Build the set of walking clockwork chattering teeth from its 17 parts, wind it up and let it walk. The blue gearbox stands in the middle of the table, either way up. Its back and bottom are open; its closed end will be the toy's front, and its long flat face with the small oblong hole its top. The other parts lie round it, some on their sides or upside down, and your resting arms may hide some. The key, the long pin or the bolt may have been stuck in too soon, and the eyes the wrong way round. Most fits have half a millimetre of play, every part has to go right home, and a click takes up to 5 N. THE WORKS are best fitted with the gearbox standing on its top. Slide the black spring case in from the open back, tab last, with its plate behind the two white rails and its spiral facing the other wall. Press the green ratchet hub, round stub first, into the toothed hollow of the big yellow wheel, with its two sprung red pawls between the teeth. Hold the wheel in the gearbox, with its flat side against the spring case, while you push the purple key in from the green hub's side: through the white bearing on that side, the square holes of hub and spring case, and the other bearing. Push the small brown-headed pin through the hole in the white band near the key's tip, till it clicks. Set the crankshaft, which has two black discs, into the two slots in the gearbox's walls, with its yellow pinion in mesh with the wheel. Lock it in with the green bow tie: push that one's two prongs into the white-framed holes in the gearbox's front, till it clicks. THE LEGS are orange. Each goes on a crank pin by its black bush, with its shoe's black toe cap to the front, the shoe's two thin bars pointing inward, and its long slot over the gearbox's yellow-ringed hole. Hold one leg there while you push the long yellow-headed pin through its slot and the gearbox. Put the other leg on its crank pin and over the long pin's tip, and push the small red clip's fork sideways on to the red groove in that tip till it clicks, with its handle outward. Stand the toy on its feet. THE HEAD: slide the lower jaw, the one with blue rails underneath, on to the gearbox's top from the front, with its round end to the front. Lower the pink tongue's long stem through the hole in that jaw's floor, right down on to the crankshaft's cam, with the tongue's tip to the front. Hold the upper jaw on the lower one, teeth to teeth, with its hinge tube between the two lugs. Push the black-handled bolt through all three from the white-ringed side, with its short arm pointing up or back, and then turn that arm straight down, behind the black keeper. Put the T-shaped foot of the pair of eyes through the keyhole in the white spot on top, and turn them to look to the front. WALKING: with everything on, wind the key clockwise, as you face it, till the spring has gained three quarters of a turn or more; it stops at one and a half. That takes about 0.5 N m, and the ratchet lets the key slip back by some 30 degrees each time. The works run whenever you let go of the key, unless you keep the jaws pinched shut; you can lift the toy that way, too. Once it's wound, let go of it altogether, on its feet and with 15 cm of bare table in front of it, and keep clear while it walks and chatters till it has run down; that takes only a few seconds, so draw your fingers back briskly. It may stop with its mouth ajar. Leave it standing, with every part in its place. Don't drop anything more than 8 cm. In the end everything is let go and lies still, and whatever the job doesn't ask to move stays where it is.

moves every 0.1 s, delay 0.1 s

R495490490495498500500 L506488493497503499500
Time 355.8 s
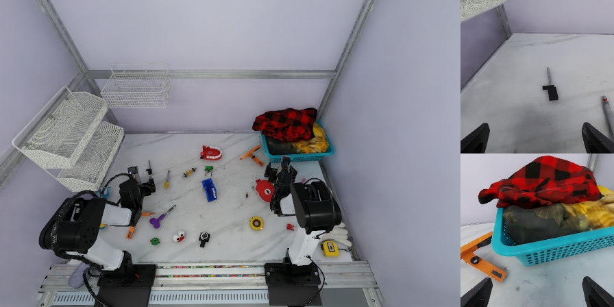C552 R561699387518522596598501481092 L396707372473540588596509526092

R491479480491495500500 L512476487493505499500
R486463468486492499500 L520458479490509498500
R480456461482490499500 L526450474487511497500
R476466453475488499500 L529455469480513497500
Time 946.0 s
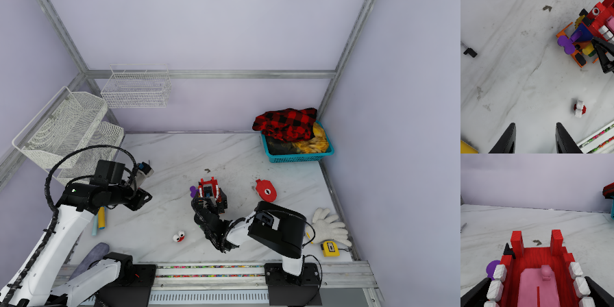C552 R478695350485521597599499516091 L425672333525587543586500449039

hold
R500500500500500500460
R500500500500500500460
R500500500500500500460
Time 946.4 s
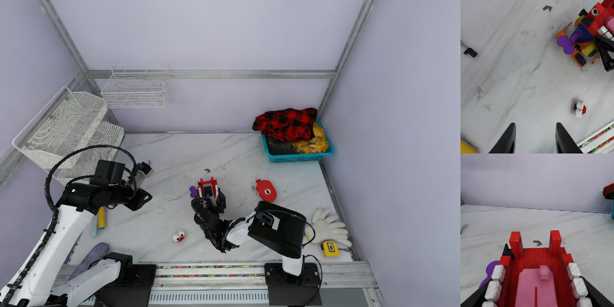C552 R478694350485520597599499516080 L425672333525587543586500449039

R500500500500500500460
R500500500500500500460
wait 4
R500489500
R501479501
R506471510501497500490
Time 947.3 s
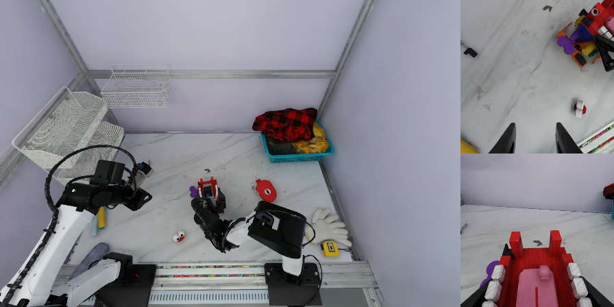C552 R478694350484521597599498516080 L425672333525587543586500449039

R511463519501495502490
R517462530502493504490
R520462536504492506490
R518464535505489507490
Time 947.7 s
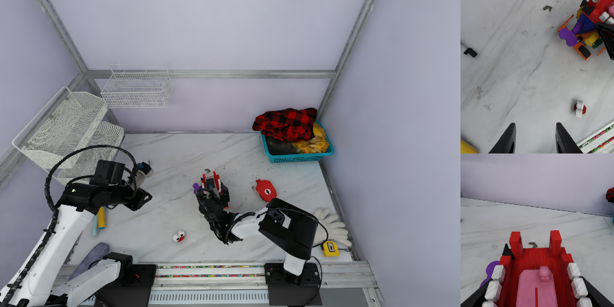C552 R482692357482526595598494521080 L425672333525587543586500449039

R514466534506487507490
R511465534507485509490
R509461535509484510490
R502461524510487511490
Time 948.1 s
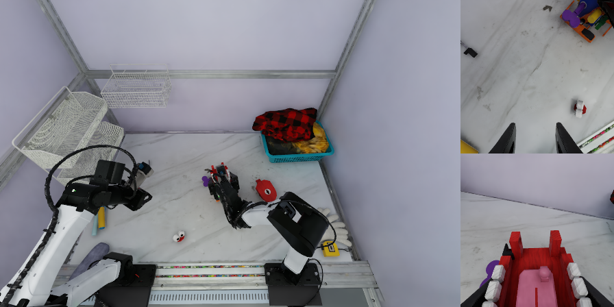C552 R491693369475531592596493529080 L425672333525587543586500449039

R502464524510487510490
R502467528510486510490
R505469534511485510490
R503469529511489509490
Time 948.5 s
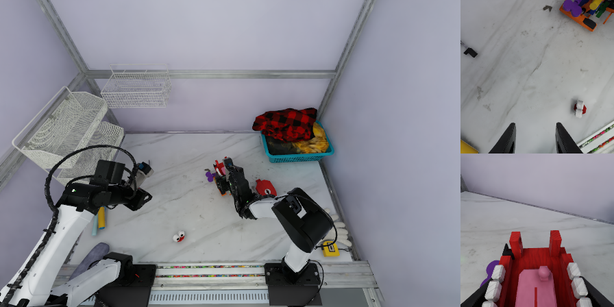C552 R496693377465531588592496538080 L425672333525587543586500449039

R499474524511490507490
R496478520510490506490
R497480521510490506490
R500482521509492506490
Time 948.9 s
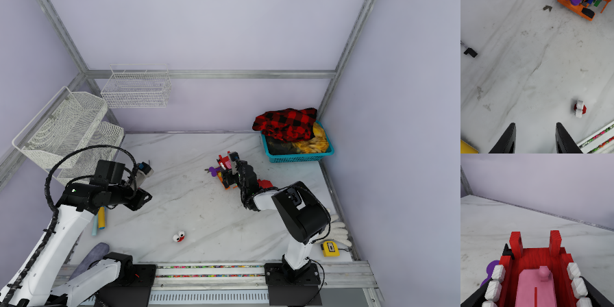C552 R500693385457529586589498545080 L425672333525587543586500449039

R499482515508494505490
R497486509507495504490
R496488506507496504490
R497491506506497504490
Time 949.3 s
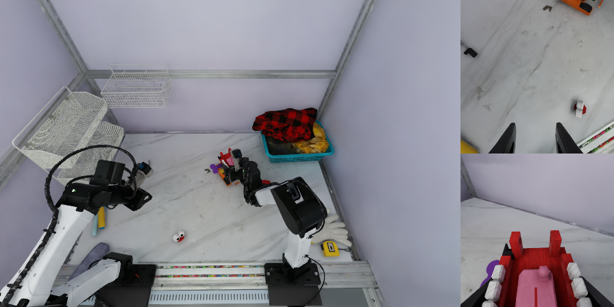C552 R501694389453526584587499549080 L425672333525587543586500449039

R497493505506498504490
R497495505505498503490
R498498504504498503490
R498498503503498502490
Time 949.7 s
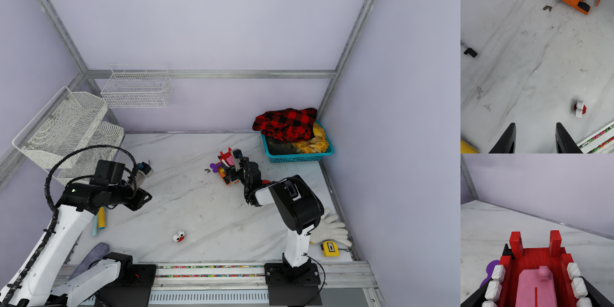C552 R501694390452523585587499550080 L425672333525587543586500449039

R498497502502499502490
R497497501
R497498501
R498498501
R498497502
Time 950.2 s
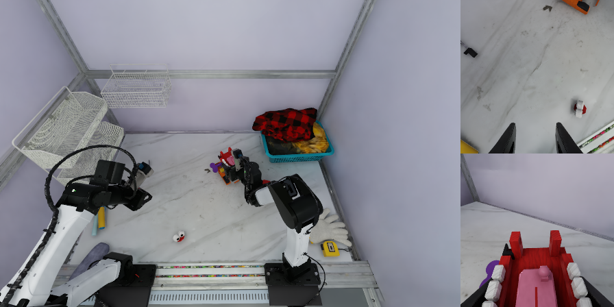C552 R501694390451522585586499550080 L425672333525587543586500449039

R498497501
R498497501
R499497501
R500497501
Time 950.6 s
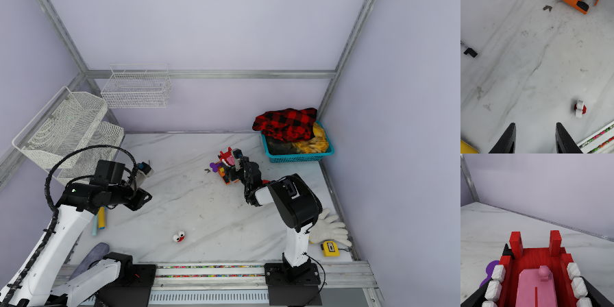C552 R501694390451521585586499550080 L425672333525587543586500449039

R499497500
R499497500
R499497500
R500498500
R500498500
R500498500
R500498500
R500498500
R500498500
R500498500
R500498500
R499498500
R499498500
hold
R500498500
R500498500
R500498500501500500514
R500498500501500500513
R500498500501500500512
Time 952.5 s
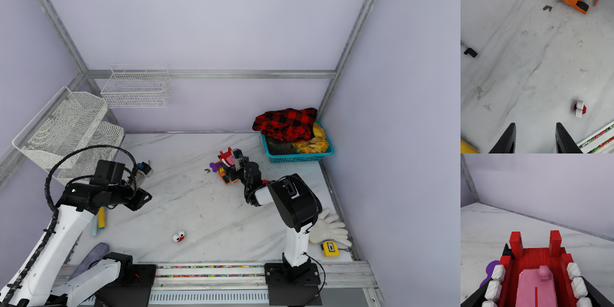C552 R500694391451520585586499551085 L425672333525587543586500449039

R501504500
R502508499497500498500
R502508499497500498500
R501508499497500498500
R501508498497500498500
R501508499497500498500
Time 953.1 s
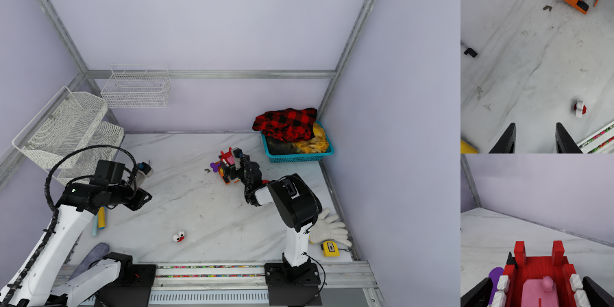C552 R500692391450517585586499551091 L425672333525587543586500449039

R501506499
R501504499
R500502499
hold
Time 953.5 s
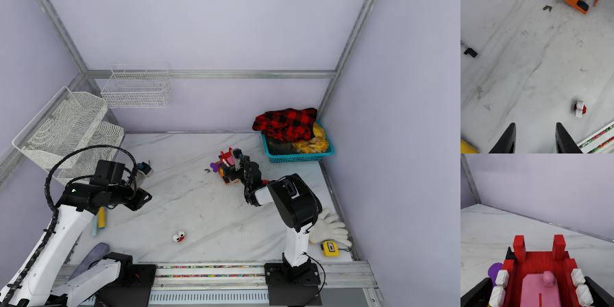C552 R500694390450520584586499551091 L425672333525587543586500449039

hold
hold
R506497491 L492496497
R511495482 L485492494
R517493472 L477485490
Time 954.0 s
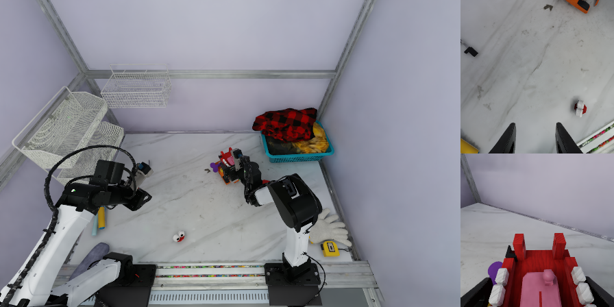C552 R501695389450521584586499551091 L423672333524587543587500451039

R519487468 L475481487
R519483468503500502500 L477482485500505499500
R518484468503500501500 L482486484499506499500
R513487466500499499500 L494493487499508499500
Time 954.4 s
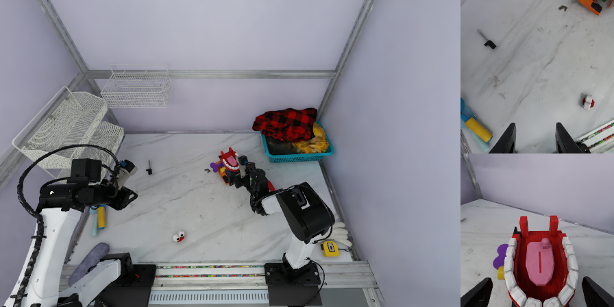C552 R506693380451523584586499551091 L413666331521586546590502456039

R508489464497499497500 L502498491499508498500
R498495460491498493500 L506501494499507498500
R490505456485497489500 L505501497499504498500
R490515464484498489500 L504500498499503498500
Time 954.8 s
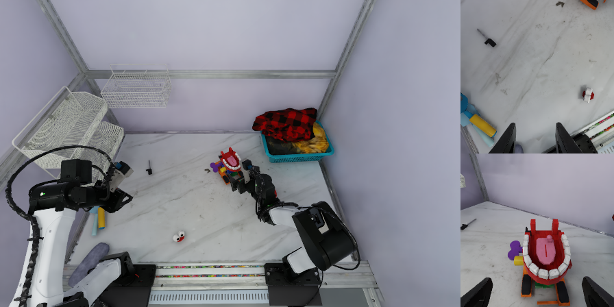C552 R507685369449523583585498553091 L411665329523587544588502452039

R491525466481500486500 L504500499500502498500
R489527467479501484500 L503500500
R489519470482501486500 L502500500
R488512469483501487500
